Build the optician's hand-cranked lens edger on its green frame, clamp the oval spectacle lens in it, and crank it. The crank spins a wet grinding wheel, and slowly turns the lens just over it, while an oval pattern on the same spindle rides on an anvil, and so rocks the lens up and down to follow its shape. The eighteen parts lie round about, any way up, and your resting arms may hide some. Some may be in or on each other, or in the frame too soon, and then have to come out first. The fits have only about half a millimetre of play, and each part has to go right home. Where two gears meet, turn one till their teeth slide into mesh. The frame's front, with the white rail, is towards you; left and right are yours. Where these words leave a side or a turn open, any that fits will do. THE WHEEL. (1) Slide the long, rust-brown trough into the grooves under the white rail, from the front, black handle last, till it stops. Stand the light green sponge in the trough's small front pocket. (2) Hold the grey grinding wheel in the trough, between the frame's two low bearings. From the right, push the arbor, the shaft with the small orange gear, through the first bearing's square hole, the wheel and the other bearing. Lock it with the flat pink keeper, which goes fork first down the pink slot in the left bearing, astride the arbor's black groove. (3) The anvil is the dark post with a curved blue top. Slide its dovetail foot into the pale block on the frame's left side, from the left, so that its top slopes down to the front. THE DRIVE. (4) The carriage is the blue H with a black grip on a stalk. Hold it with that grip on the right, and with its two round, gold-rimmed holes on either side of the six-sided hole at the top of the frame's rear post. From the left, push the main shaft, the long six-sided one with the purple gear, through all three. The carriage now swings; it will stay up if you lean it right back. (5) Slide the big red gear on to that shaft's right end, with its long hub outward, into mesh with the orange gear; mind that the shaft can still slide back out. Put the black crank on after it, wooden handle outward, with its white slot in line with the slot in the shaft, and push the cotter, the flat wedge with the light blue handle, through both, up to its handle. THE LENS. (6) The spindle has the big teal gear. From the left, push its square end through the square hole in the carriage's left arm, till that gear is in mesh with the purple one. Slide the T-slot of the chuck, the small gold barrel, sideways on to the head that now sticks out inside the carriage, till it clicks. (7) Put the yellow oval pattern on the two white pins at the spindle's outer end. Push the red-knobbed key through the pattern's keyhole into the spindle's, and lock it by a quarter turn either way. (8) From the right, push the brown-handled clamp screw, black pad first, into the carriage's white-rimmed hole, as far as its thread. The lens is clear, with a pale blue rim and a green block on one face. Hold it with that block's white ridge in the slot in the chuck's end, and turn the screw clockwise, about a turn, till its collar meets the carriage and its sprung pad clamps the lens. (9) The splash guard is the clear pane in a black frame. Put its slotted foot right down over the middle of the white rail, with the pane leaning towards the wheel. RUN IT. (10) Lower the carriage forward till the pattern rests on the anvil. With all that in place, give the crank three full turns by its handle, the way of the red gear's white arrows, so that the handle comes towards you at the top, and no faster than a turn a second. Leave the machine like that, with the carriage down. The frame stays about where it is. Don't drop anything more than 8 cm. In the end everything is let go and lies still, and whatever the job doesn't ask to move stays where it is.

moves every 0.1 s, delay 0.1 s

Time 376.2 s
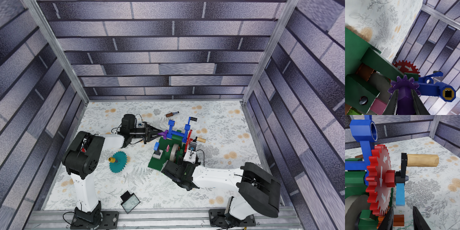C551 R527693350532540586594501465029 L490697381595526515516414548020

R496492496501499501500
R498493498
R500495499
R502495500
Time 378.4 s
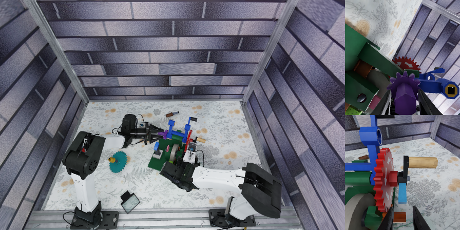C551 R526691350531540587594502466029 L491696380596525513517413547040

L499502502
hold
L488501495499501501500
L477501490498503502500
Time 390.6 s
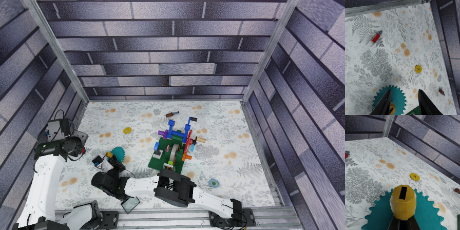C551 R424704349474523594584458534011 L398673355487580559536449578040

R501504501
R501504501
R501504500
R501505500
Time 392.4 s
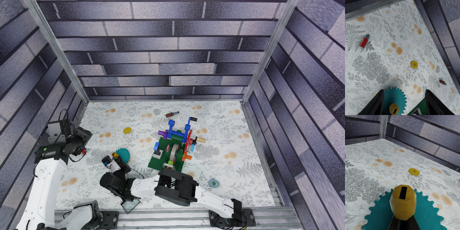C551 R435707352472521594593480532011 L405669359495572569564449557060

R550409528497502566490 L547484518522551531500
R550416524497501564490 L546484517525549532500
R550430520497499561490 L546483517527548533500
R551440518496498557490 L547481516530546534500
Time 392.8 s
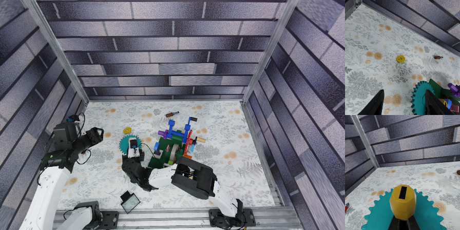C551 R454684363473508596590536523011 L419665363514558580593465509060

R551444518496498556490 L548479516533545535500
R552443519496498555490 L548478514537543535500
R552442519497498556490 L548477513539541535500
R551445518497498553490 L548477513542539534500
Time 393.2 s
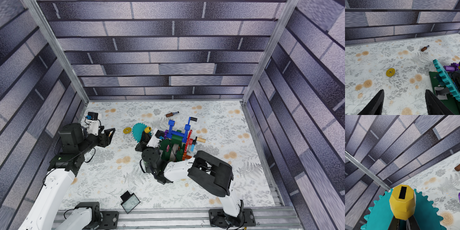C551 R473671372478500597562577514011 L434661367534542584593501463060

R549449516498498551490 L548477512544537534500
R543455513498498544490 L547479511546535534500
R539461511498497539490 L547479509548533533500
R531467508499496531490 L547479507550531532500
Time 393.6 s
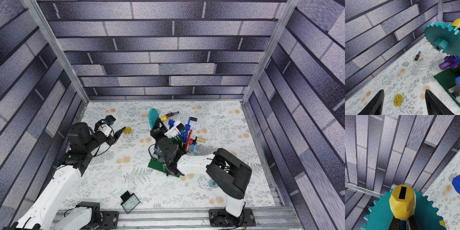C551 R490657379486493599521597510011 L448656370554523581567546442060

R526475507499496525490 L547480506552529531500
R518482504499495517490 L546483505553527529500
R512487502499495510490 L545484504554526528500
R505491499500495505490 L543486503553523525500
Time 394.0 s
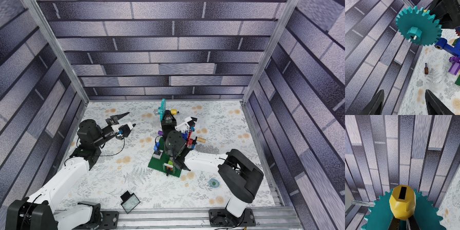C551 R500650383491490599498600510011 L461653374571507570533585458060

R500494496500494501491 L542484502553521522500
R497496495500494499491 L539480503549519518500
R497496495500494499490 L535479503546516515500
R497496495501494499490 L529483502538513511500
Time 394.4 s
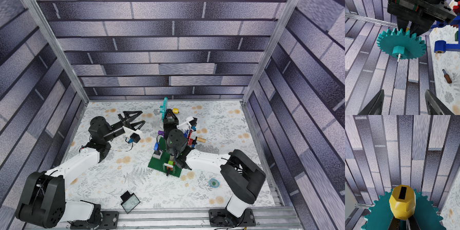C551 R500650383492491599495599509011 L473652376583496555508599494060

R497495495501494498491 L524489502532511509500
R498495496501495498491 L519495502522508506500
R498497498501497499490 L515497503515506504500
L510499501509504502500
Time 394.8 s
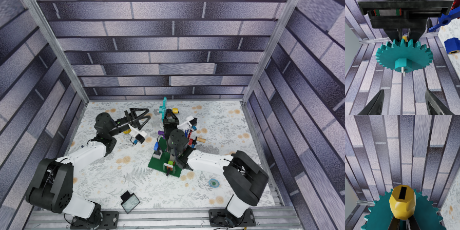C551 R500648382487489599494599510011 L479650377588490546501598518060

R499503500 L507499501505503501500
R500503500 L505501500502502501500
L504501501
L504502501
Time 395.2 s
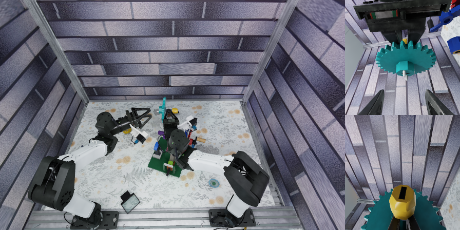C551 R500648382486490598495599510011 L480649377589489545500597523060

L504503501
L503504501
L502504501
L501502500
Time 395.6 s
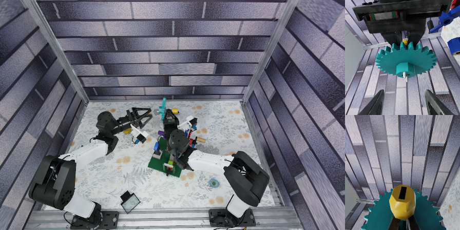C551 R500648382486490598496599510011 L480650377589490544500597523060

hold
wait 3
L507500505500498500500
L514500511500497500500
L520501512499497500500
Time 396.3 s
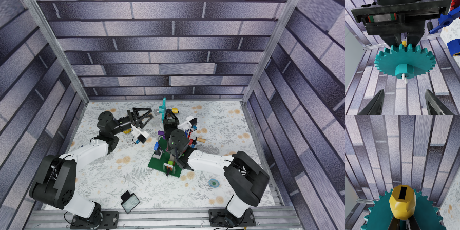C551 R500648382486490599496599510011 L483649377590489542501597523060

L518503514498496500500
L511503511498496500500
L507502511499496500500
L506501510499496500500
